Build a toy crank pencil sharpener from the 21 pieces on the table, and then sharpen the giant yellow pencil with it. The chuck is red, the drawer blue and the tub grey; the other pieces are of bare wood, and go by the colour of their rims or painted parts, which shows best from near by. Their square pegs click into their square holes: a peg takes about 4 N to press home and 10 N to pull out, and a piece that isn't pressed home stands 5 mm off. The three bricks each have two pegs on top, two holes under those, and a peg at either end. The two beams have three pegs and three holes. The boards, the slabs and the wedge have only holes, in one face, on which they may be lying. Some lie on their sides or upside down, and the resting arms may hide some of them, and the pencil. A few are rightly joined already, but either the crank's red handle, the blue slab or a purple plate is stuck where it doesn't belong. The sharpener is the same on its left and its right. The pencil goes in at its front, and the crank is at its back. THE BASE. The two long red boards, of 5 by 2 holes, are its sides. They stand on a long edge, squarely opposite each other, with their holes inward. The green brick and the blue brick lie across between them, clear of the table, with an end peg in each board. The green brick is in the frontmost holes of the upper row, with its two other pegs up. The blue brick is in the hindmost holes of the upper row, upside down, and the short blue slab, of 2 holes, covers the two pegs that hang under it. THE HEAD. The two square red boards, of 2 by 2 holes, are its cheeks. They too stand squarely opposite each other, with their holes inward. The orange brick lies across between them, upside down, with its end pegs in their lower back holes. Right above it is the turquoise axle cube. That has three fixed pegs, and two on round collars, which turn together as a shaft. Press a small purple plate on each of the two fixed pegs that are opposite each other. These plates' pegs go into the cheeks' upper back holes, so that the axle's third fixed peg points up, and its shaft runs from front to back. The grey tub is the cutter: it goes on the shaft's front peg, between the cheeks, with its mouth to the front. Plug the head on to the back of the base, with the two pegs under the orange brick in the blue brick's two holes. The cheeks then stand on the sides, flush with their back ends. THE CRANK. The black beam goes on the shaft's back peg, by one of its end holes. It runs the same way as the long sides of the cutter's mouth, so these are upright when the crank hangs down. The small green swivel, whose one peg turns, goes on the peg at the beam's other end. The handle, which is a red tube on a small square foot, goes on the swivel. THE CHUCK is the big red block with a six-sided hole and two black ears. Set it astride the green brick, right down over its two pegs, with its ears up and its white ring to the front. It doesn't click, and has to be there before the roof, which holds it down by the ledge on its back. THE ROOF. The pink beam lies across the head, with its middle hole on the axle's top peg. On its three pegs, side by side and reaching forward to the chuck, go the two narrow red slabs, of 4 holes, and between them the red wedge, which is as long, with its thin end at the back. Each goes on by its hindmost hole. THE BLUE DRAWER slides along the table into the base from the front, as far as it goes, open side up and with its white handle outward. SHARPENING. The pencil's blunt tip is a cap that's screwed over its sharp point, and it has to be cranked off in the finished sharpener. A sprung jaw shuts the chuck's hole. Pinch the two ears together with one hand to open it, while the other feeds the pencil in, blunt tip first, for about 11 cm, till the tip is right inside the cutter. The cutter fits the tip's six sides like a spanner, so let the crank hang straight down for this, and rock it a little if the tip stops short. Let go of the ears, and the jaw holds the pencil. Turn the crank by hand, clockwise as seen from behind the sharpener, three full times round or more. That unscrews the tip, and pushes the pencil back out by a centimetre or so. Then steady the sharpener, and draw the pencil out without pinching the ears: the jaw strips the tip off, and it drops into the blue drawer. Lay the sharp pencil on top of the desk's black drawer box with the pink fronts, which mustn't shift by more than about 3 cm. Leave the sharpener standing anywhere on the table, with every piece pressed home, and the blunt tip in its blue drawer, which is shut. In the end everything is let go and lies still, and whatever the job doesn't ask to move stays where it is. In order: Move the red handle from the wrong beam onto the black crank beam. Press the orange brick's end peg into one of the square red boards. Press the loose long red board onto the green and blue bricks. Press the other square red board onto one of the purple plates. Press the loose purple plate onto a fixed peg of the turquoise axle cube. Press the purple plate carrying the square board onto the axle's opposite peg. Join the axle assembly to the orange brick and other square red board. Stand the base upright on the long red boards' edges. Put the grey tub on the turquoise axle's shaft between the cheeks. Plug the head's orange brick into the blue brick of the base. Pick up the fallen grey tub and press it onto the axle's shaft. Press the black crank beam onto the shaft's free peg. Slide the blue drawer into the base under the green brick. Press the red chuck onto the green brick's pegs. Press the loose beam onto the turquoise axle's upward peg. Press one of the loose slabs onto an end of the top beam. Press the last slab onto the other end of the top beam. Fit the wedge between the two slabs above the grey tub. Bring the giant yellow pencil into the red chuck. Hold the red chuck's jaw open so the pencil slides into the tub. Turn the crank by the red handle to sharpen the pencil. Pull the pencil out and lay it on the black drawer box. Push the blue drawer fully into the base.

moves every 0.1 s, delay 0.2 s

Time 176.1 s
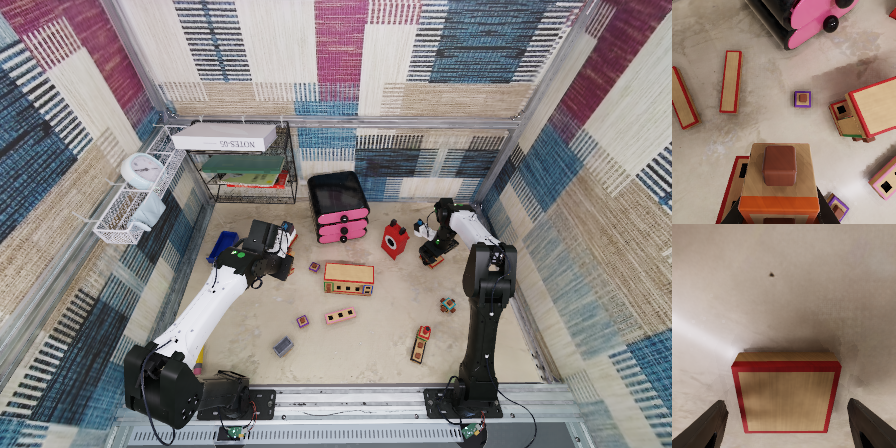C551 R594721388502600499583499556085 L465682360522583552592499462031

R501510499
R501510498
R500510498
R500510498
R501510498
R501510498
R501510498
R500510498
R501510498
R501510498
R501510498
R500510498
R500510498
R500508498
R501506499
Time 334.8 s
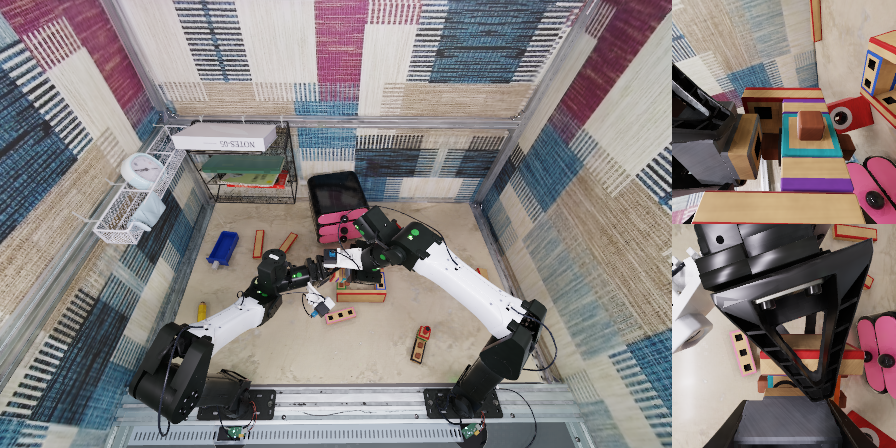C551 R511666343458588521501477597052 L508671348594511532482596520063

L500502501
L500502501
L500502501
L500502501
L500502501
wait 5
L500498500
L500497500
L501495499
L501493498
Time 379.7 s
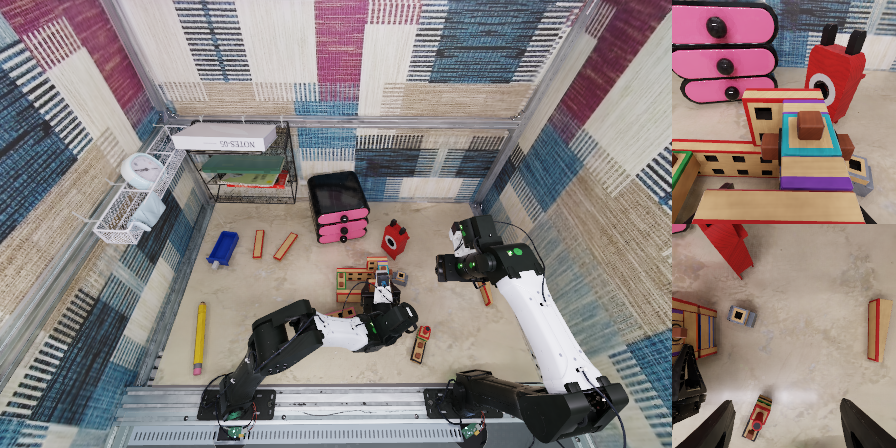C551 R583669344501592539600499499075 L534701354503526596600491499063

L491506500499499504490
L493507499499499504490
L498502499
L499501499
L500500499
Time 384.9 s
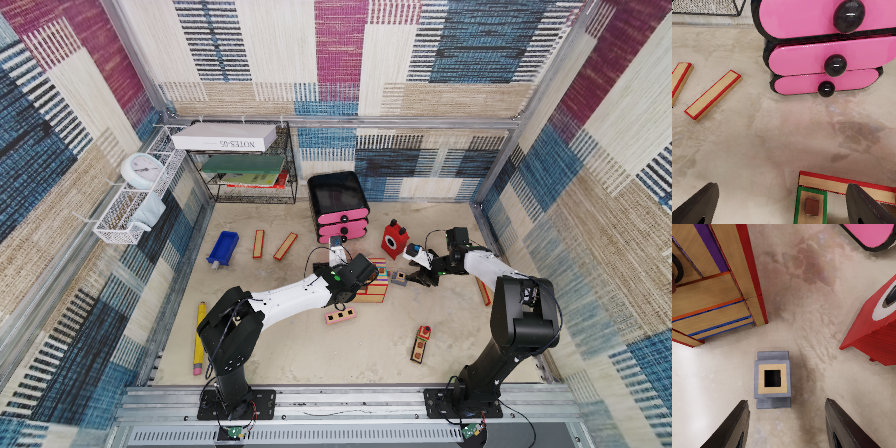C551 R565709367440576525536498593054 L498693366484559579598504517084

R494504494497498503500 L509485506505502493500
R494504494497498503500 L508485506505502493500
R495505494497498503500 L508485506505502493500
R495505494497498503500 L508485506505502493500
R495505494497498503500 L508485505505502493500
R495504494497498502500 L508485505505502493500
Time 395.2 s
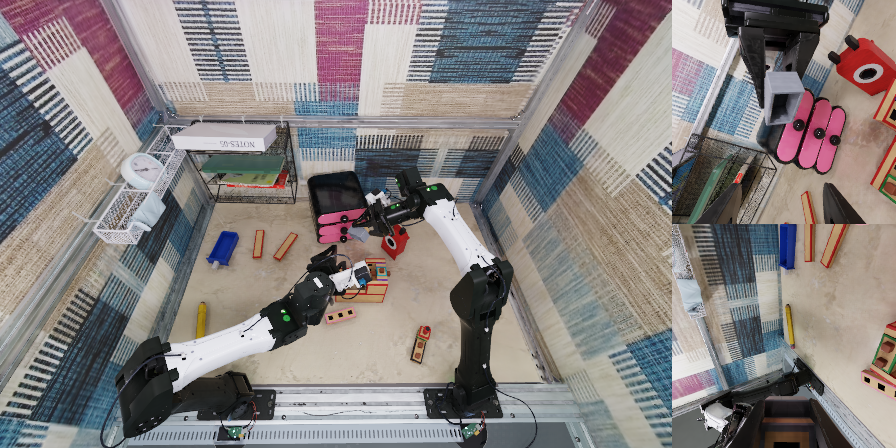C551 R518661373411543487545589490031 L505658353535518592545583467054

R490508495486502502490 L509508501499504500500
R491500496492501503490 L509508501499504500500
R492498496494501503490 L509508501499504500500
R494498497496500503490 L509508501499504500500
R496494497499499503490 L508507501499504499500
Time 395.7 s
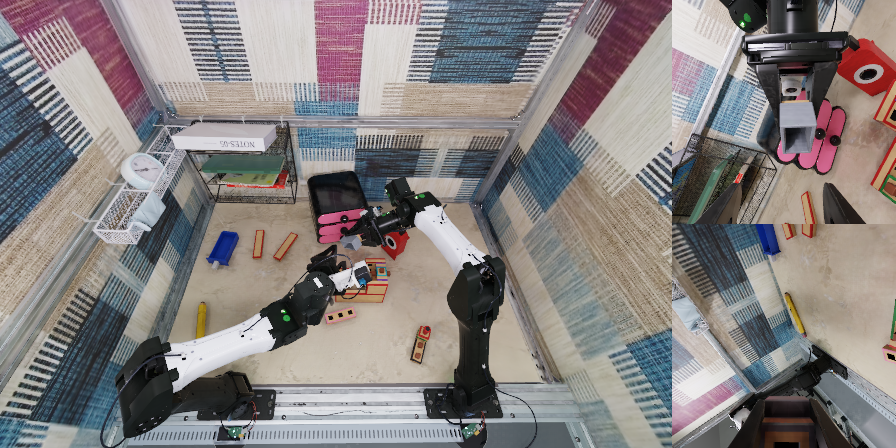C551 R514669369411541481545582465031 L505658353536518592545583467054

R497490499501499504490 L505505501500503499500
R498490499502499504490 L503502500
R498490499502499504490 L502503500
R498490499502499504490 L501504499
R498490498502499504490 L501505499
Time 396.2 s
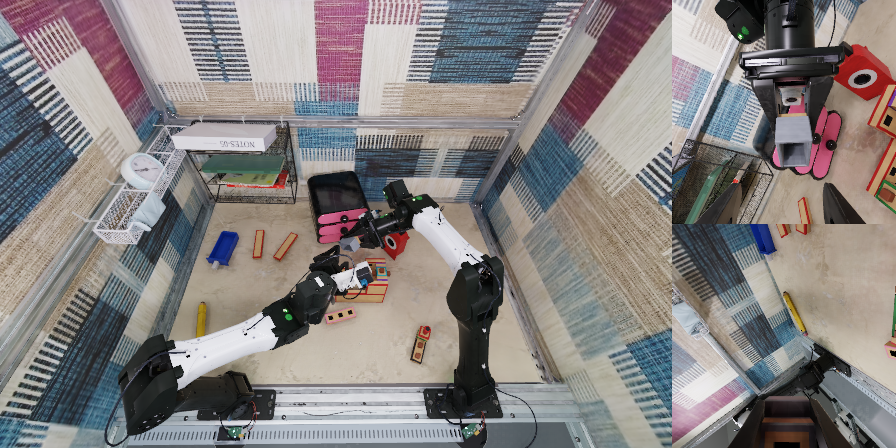C551 R513670369411540480545581462031 L507659353538518591544583465054

R498491498502498504490 L501505499
R498490498502498504490 L500505499
R498490498502498504490 L501505499
R498490498502498504490 L501505499
R498490498502498504490 L501505499
R498490498502498503490 L500505500
R499490498502499503490 L499511503498502498500
R498490498502499503490 L496516507496502495500
R498490498503498503490 L501518516496502495500
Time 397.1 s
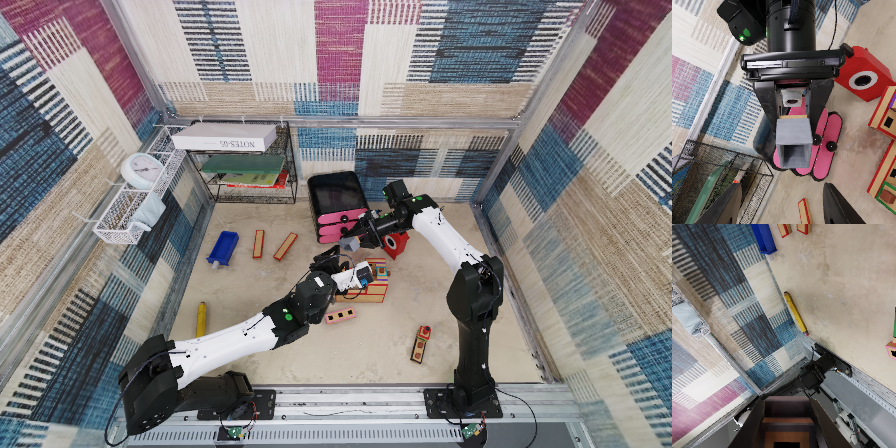C551 R513670369411540480545581461031 L507659353539517591545582465054

R499490498503498503490 L509514523497502495500
R498490498503498503490 L514510525498502496500
R498490498503498503490 L515501524500502496500
R498490498503498503490 L513490520502501494500
R498490499503498503490 L511487516503501494500
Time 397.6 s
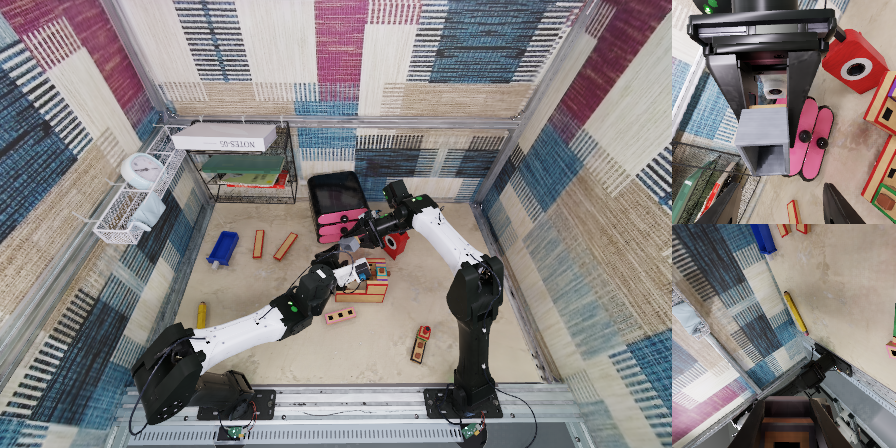C551 R513670369411540480545580461031 L508668361539523589544581460054

R499490499503498504490 L508488509502501495500
R499491499502499503490 L505491505501501496500
R499492498502499503490 L503491503501501496500
R499493499502499503490 L502492502501500496500
R499493499502499503490 L502492502501500497500
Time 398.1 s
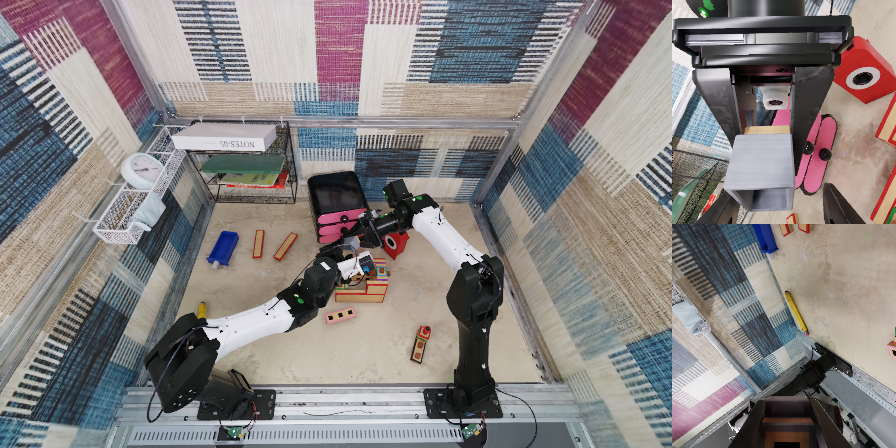C551 R513670369410540480544581462031 L511668365540521589545580461054

R499492499502499503490 L502492502501500497500
R499493499502499503490 L502493502501500497500
R499493499502499503490 L502493502501500497500
R499493499502499503490 L502493502501500497500
R499493499502499503490 L502493502501500497500
R499493499502499503490 L502493502501500497500
R499493499502499502490 L502494502
R500494498 L502494502
R500495499 L501495502
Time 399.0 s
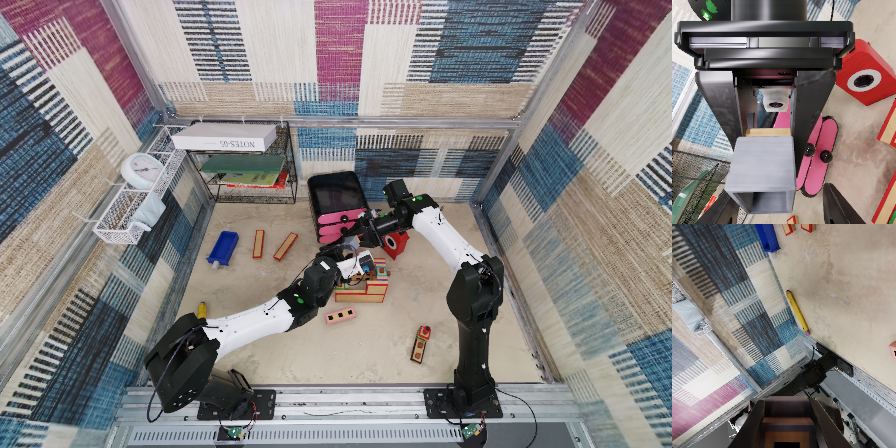C551 R512669369410539480544582462031 L511667365541520589546580461054

R500496499 L501495502
R500496499 L501495502
R500495499 L501496502
R500496499 L501496502
R500496499 L501495502
R500496499 L501496502
R500496499 L501496502
R500496499 L501496502
R500496499 L501496501
R500496499 L501496501
R500496499 L501496501
R500496499 L502492499504501499500
R500496499 L503489496507503499500
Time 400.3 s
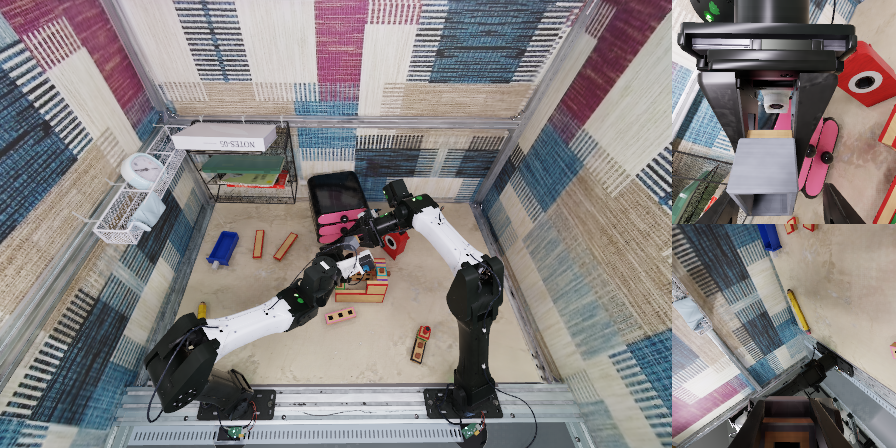C551 R512669369410538479543582463031 L511667365541520589546580461054

R500496499 L503490496506503499500
R500496499 L502495495504503500500
R500496499 L501500495502502501500
R501497500 L500502495
R501496500 L499503495
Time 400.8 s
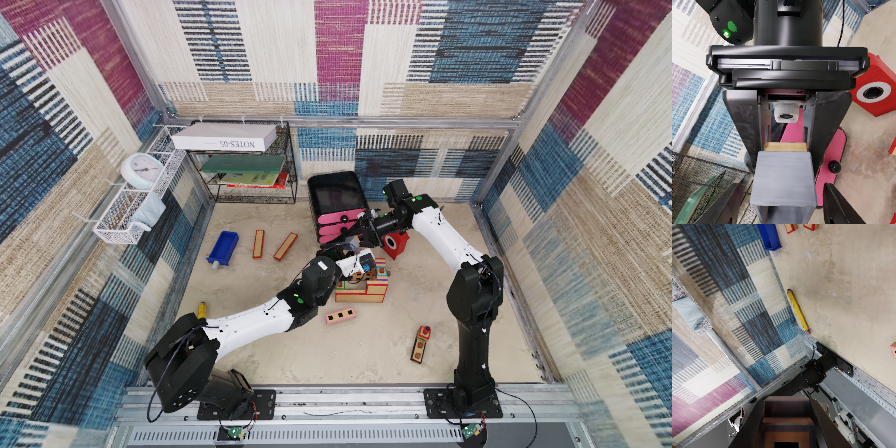C551 R512669369410538479543582463031 L512663365543514589548580464054

R501496500 L499503496
R501496500 L499504495
R501497499 L499503495
R501497499 L499504495
R501497500 L499503496
R501498500 L499503495
L500503495
L499503495
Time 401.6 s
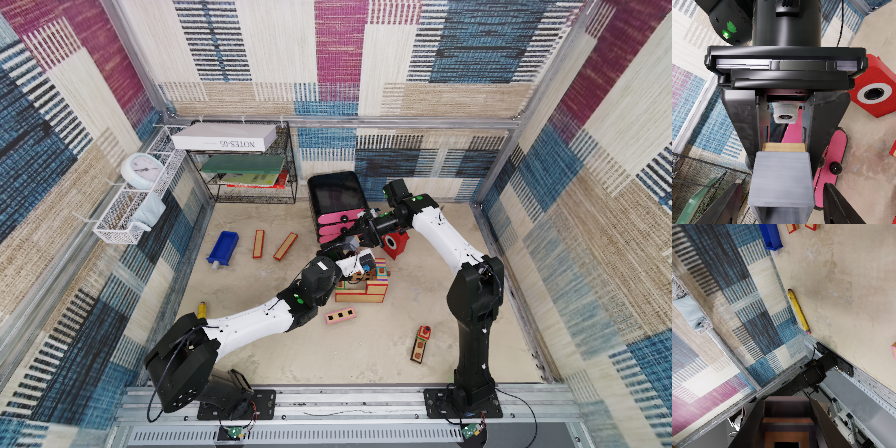C551 R512668369410538479543583464031 L512663365543514589548581465054

L499503496
L499503496500501502460
L499503495500501502460
L499503495500501502465
L499503496500501502470
L499503496500501501470
L499503496500501501470
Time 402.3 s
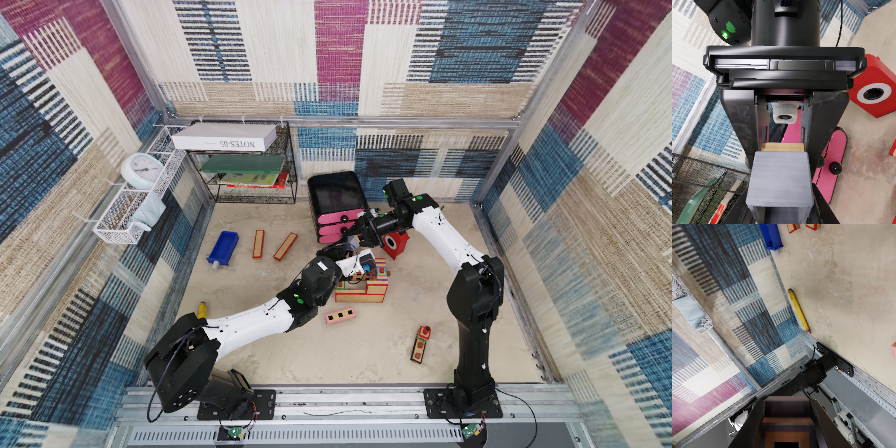C551 R512668369410538479543583464031 L512663365543514589547581465031

L499503496
L499503496
L499504496
L499503496
L499503496
L499503496
L499503496
L499503496
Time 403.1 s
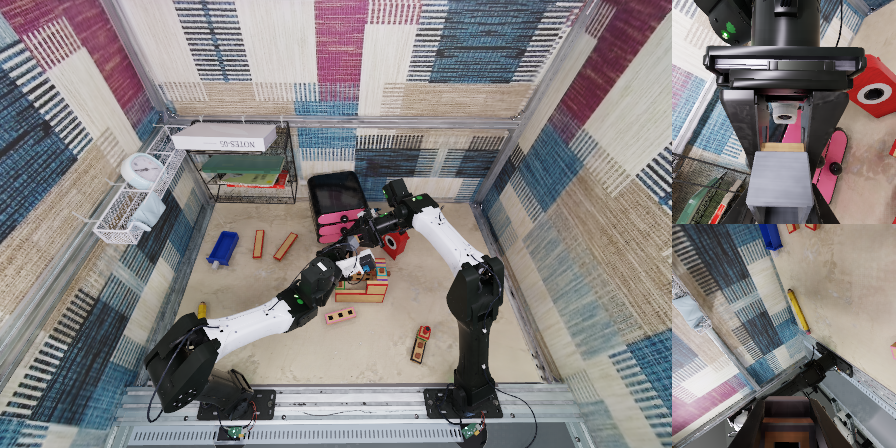C551 R512668368410539479544583464031 L512663365543513589548581465031

L499503496
L499503496
L499503497
L499503498
L500503499
L500502499
L499503499
L499503500
L499503500
L500503499
L500503499
L500503499
L500503499
R500500500500500501523 L500503499
R500500500500500501523 L500503500
R500500500500500501521 L499503500
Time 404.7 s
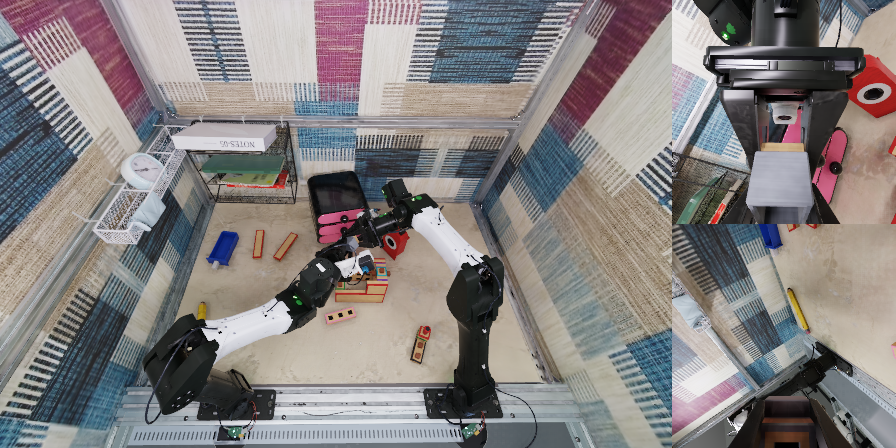C551 R511668368410539479544583464031 L512663365543513589548581465031

R499504501
R498508501
R498510502
R498510502
R498509502
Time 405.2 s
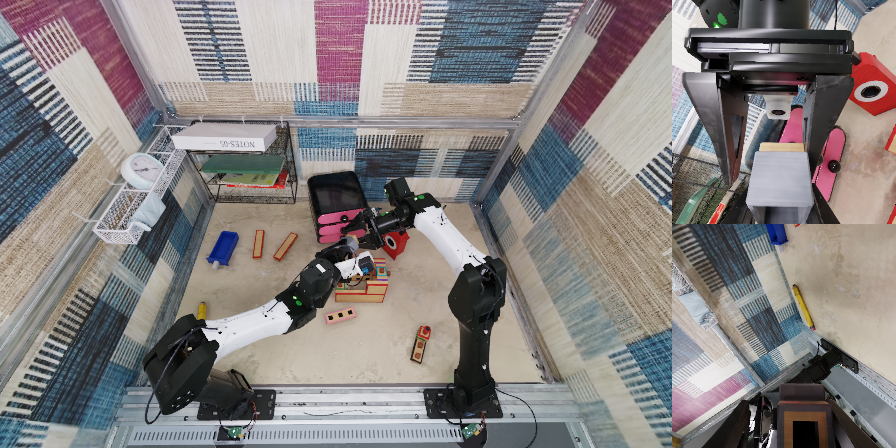C551 R512666368409536479541583463053 L511664364544514589547581465031

R508505504
R517501506
R526498508
R529499510
R529504510 L501506501
R527509509498497498500 L501509500498500503490
R516520503496497496500 L501504501
